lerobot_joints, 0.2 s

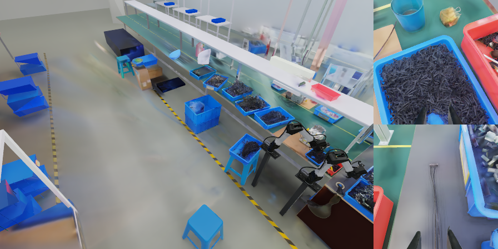R joints -40 93 45 5 -31 -24, 368 -416 95, 82 1 -57, 0 -100 -1, 25. L joints -49 107 69 -12 -16 -18, 355 -100 90, 63 -28 -72, -42 -91 -1, 21. Camera -1525 -410 1645, 40 62 -67, 84 -54 0
{"right_j1.pos": -39.6, "right_j2.pos": 92.6, "right_j3.pos": 45.2, "right_j4.pos": 4.6, "right_j5.pos": -31.2, "right_j6.pos": -24.4, "right_grip.pos": 27, "left_j1.pos": -49.0, "left_j2.pos": 106.8, "left_j3.pos": 69.1, "left_j4.pos": -11.5, "left_j5.pos": -16.5, "left_j6.pos": -17.6, "left_grip.pos": 23}

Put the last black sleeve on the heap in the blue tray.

{"right_j1.pos": -39.6, "right_j2.pos": 92.6, "right_j3.pos": 45.2, "right_j4.pos": 4.5, "right_j5.pos": -31.2, "right_j6.pos": -24.4, "right_grip.pos": 27, "left_j1.pos": -49.1, "left_j2.pos": 106.0, "left_j3.pos": 69.9, "left_j4.pos": -12.0, "left_j5.pos": -16.3, "left_j6.pos": -17.4, "left_grip.pos": 24}
